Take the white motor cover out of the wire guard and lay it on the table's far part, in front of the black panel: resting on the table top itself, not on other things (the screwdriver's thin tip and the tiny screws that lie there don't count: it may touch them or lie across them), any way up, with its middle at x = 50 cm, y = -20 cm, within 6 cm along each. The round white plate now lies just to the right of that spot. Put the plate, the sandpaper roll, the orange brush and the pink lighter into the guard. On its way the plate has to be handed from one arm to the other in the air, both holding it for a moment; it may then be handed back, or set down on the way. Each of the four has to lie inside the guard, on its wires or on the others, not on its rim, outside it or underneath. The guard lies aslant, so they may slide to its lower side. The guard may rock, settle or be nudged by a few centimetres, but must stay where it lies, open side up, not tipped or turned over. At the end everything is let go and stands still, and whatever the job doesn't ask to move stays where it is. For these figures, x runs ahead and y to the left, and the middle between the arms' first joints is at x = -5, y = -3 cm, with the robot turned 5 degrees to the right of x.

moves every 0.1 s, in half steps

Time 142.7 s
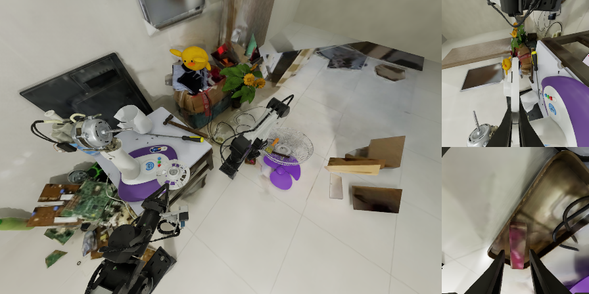C560 R560747364500600499590501544039 L453625284524516596479597489009

R501516501
R501512501
R501506501
hold
hold
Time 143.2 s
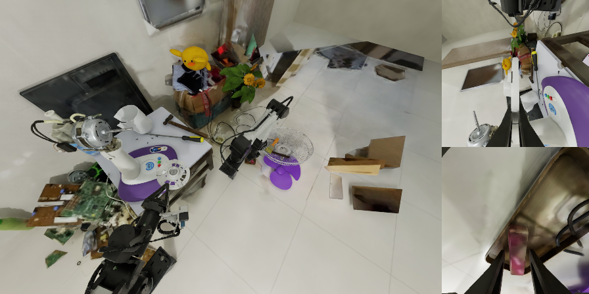C560 R560749365500600499590500544039 L453625284524516596479597489009

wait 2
R500500500500500500461
R500500500500500500461
R500500500500500500479
R500500500500500500479
R500500500500500500479
R500488500
R500474500
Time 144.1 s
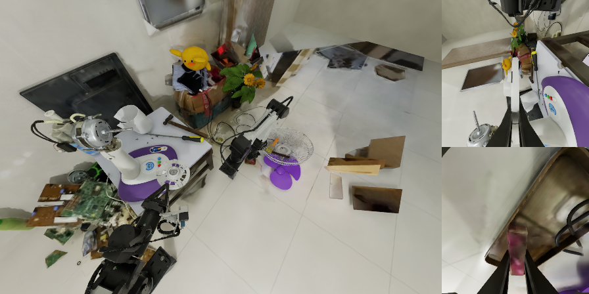C560 R560749365500600499590500544022 L453625284524516596479597489009

R501450501500502500490
R504426504
R512402511500508500490
R515392513500512500490
R509388508496516504490
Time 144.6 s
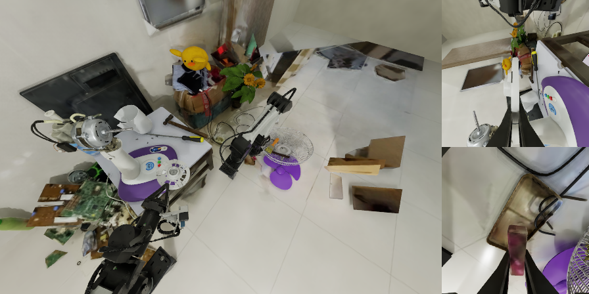C560 R562737367502600502591497542022 L453625284524516596479597489009

R503388500493518507490
R506402502491524510490
R510416506489528512490
R524442518488536513490
R543458536488540513490
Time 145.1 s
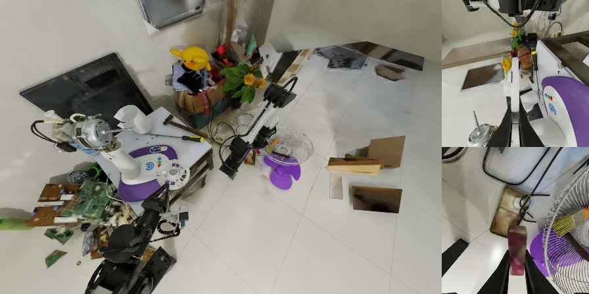C560 R569720373501600501596499527022 L453625284524516596479597489009

R566470553491546510490
R570478557491550510490
R564490551488552513490
R552502541486554519490
R547506534483554522490
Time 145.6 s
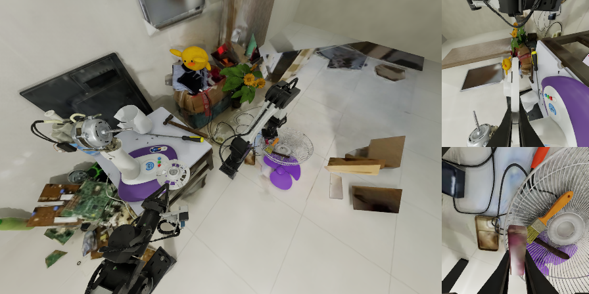C560 R589717391502600502600498499022 L453625284524516596479597489009

R552504535484554521490
R549516530484552518490
R540530522485550516490
R520562504484546518490
R507586493485540516490
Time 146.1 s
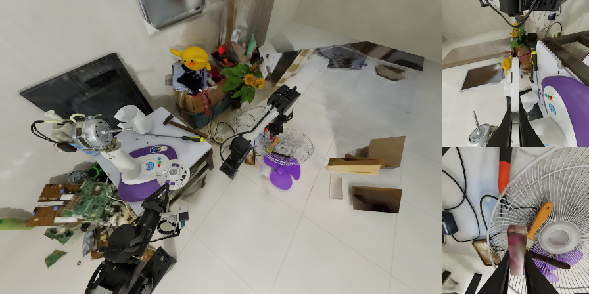C560 R602724403498600500596502472022 L453625284524516596479597489009

R498598485487534515490
R496596480489530512490
R498578485492522509490
R502560489495516506490
R505538491497512503490
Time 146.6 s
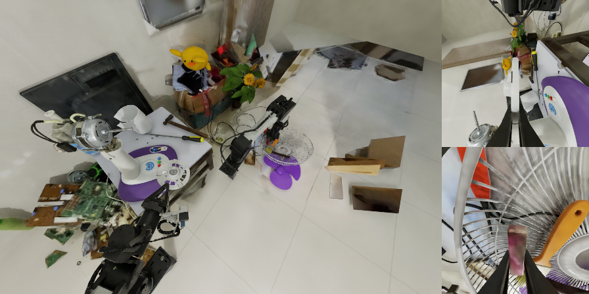C560 R600742402493600496591505459022 L453625284524516596479597489009

R507526493497508503490
R506514490499506501490
R508508491
R505502488
R505502488
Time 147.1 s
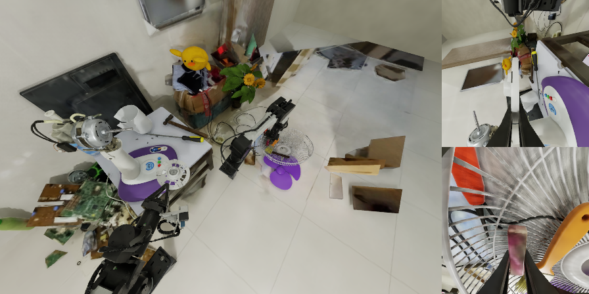C560 R601744402492600496590505457022 L453625284524516596479597489009

R504502490
R504502490
R504502490
R501502493
R498502496
R497502497
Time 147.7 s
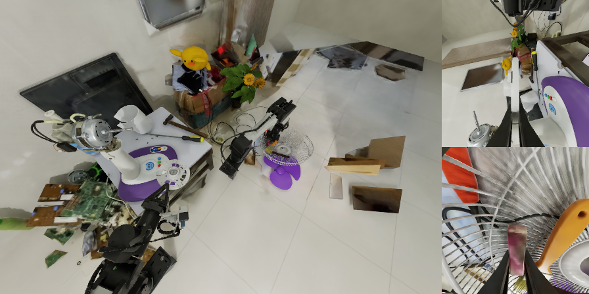C560 R602744401492600496590505456022 L453625284524516596479597489009

hold
hold
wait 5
R499500499499500501514
R499500499499500501514
R499500499499500501512
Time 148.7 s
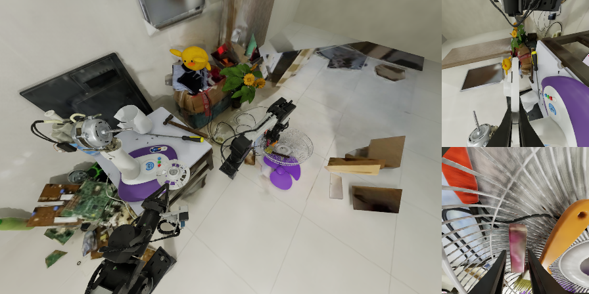C560 R602744401492600496590506456034 L453625284524516596479597489009

hold
hold
hold
R500482500
R501464501
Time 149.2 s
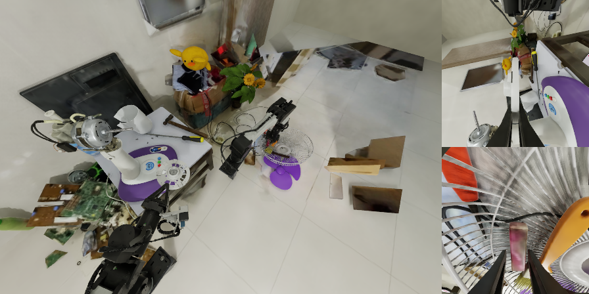C560 R601744401491600496589506456034 L453625284524516596479597489009

R500432503
R499400504501498499500
R495360517504494496500
R499332534511490491500
R477324544515482489500
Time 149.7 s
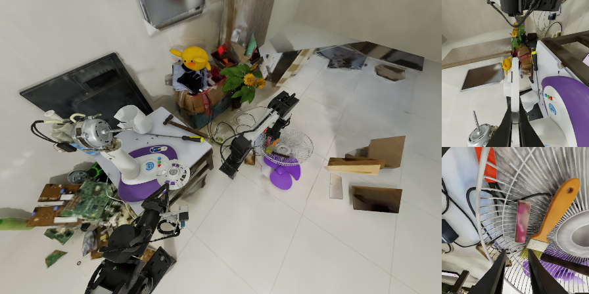C560 R597729399489599494590507457034 L453625284524516596479597489009

R448328544514472491500
R412344542514462493500
R392356541517456496500
R382362532518452497500
R381362529521450497500
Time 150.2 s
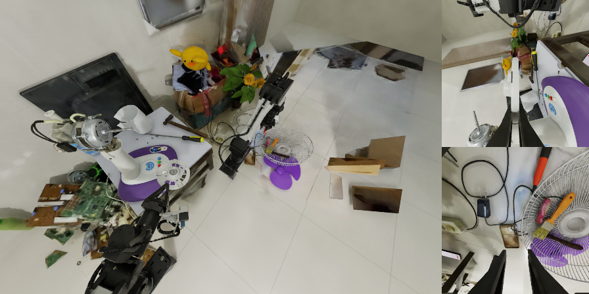C560 R581706405492600497597507476034 L453625284524516596479597489009

R382360522523450499500
R380358515523448499500
R377360503523446501500
R372364494521444503500
R366372486520442504500 L504506520
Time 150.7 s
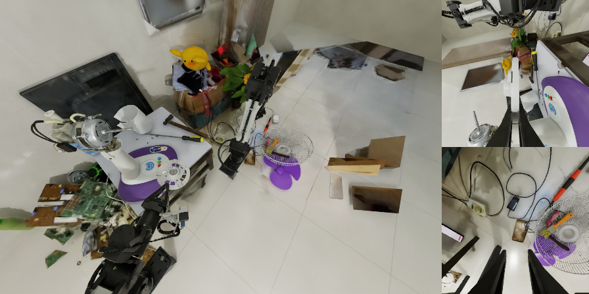C560 R554678408492599507599507512034 L453625284524516596479597489009

R363378480522438506500 L511510539
R357388475522432509500 L517510563
R352392471520428510500 L523498579507500498492
R349400466521422513500 L527472599517500493492
R347404459521420516500 L531454613525500493492
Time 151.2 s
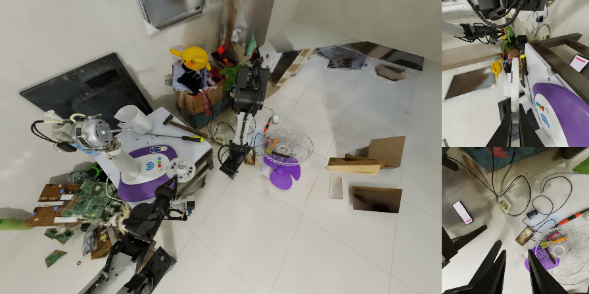C560 R529659406485598513586507550034 L456637294523528593476595478009

R351404446521418519500 L533458620525500493492
R354400438521416519500 L532468621522500493492
R360394429523414523500 L532476618519500493492
R365388426524414524500 L532480618518500495492
R376386414524412527500 L526486606515500495492
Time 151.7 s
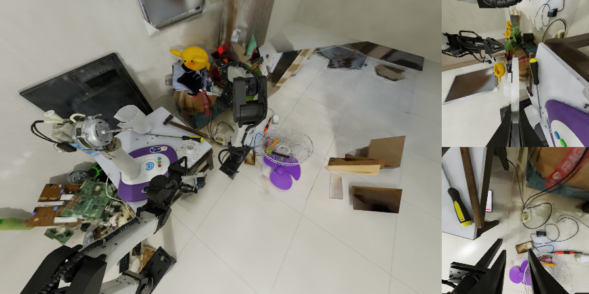C560 R498641394468594507543508590034 L463638320524522595478596484009

R383390402522412530500 L522492596512500495492
R397400387518410531505 L518494582508500497492
R409410377516410533505 L515498574508500497492
R425426367514408536510 L507496549507500498492
R438434362512408537507 L502500528
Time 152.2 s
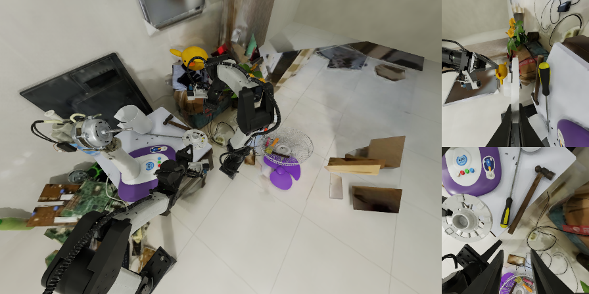C560 R481629376455589492494506600042 L467639333524518595479597487009

R453450365509414538510 L497498513
R463462369508416536507 L496494510
R477480387506430532508 L496494510
R488496399503440530500 L496494510
R495510427502456525500 L496494510
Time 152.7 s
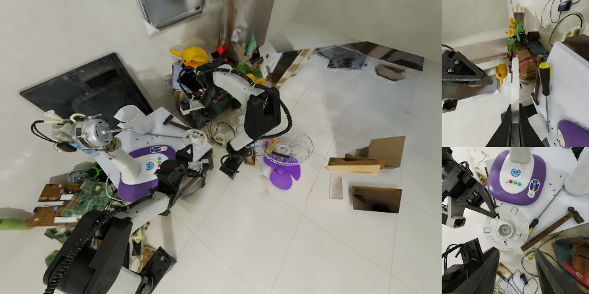C560 R474625353452582468446500584056 L467639334524518596479597487009

R497514446503468521500 L499496507
R496508465503478518500 L502496504
R494498476505486518500 L504498501
R492490485507490517500
R493490486507492517500
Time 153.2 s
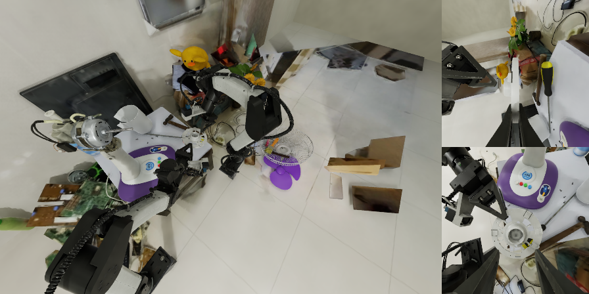C560 R474627349453580463438501579056 L467638335524516596479597489009

R493490486505494515500
R494490489505494515500
R494492492507496514500
R493496496505496510500
R494500500
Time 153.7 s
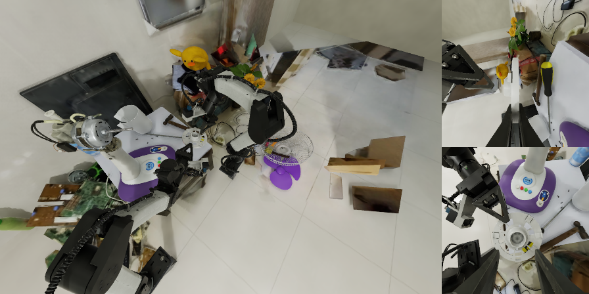C560 R474626347449578463436495577056 L467638334524516596479597489009

R496500502
hold
hold
hold
hold
R496508496
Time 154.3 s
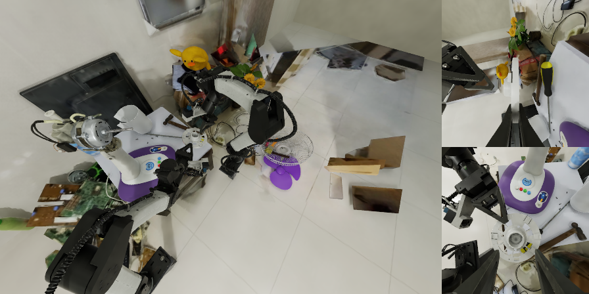C560 R473626347448577463436493577056 L467638334524516596479597489009

R490514491
R485524487
R482526490499504499500
R484530497499506499500
R486528504500508500500
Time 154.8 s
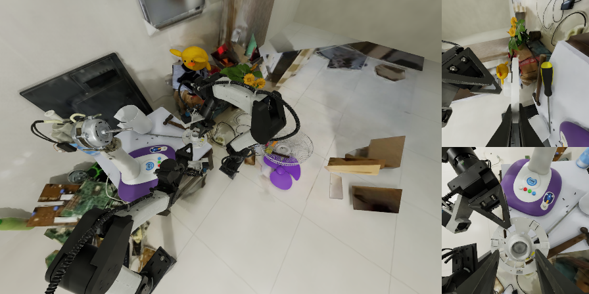C560 R471632344450577461434495575056 L467638334524516596479597489009

R489522506501508499500
R489516506503506500500
R489512506503506500500
R492516506
R495514506
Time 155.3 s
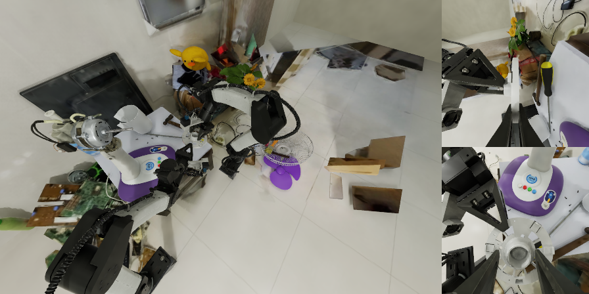C560 R470635344450577461435496575056 L467638335524516596479597489009

R495514506
R495514506
R496512504
R498508506
R498502509
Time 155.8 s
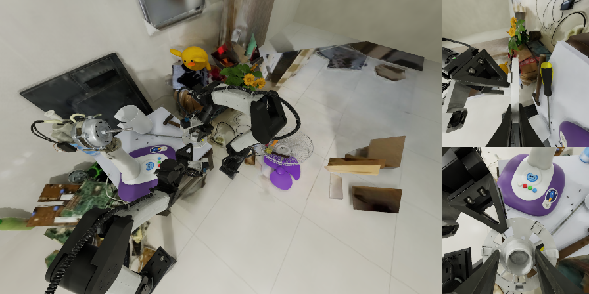C560 R469638343449577461435496576056 L467638335524516596479597489009

R499500507
R500500506
R500500506
R500500506
R502502504
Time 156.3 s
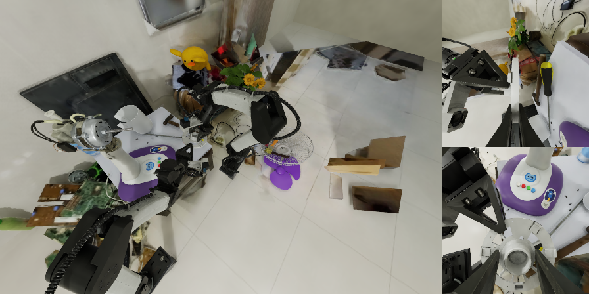C560 R469638344449577462436496577056 L467638335524516596479597489009

R502502504
R502502504
R502502504
hold
R501500501501498501460
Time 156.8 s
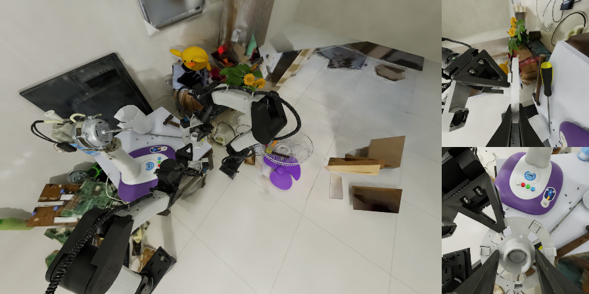C560 R469638344449578463436495577048 L467638335524516596479597489009

R500500500501498501460
R500500500500498500461
R500500500500498500461
R500500500500500500461
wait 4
L500500500500500500540
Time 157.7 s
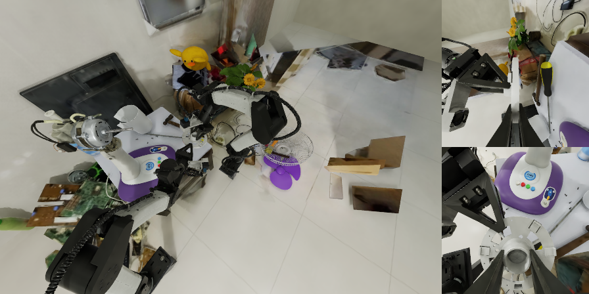C560 R469638344449578463436495577039 L467638335524516596479597489014

L499500499500500500540
L499500499500500500530
hold
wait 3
L496498480
L491494462
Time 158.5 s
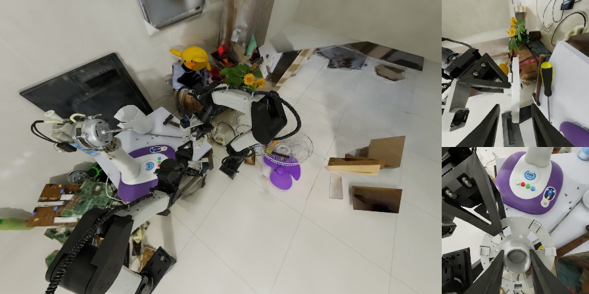C560 R469638344449578463436495577039 L467639334524517596479597488049

R504502520500504500490 L482490433
R510506540501508501490 L476480412
R514510566501520499490 L477466405
R518512580503528497490 L476464407507500498500
R523512595504542496490 L479472418
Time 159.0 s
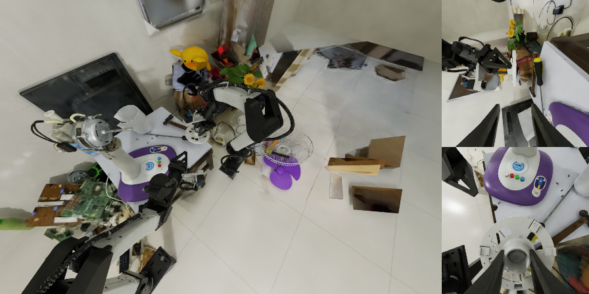C560 R472640354446578470447496585039 L462636318524518595479597487049

R527512612508552494490 L480482426
R536516622509566492490 L487490454
R544520629508576491490 L493496472
R558526628506582490490 L498502485
R572536624503584487490 L496504486
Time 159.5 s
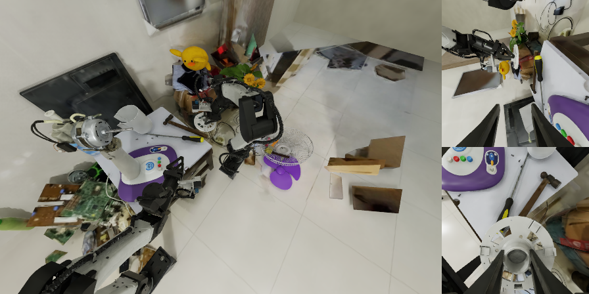C560 R481643376443582499488493599039 L461634312524516596479597489049

R585546621502582486490 L496504486
R597552620501582487490 L496504486
R611560614502580489490 L498502490
R621562607503578487490 L500498494
R631562597503574487490
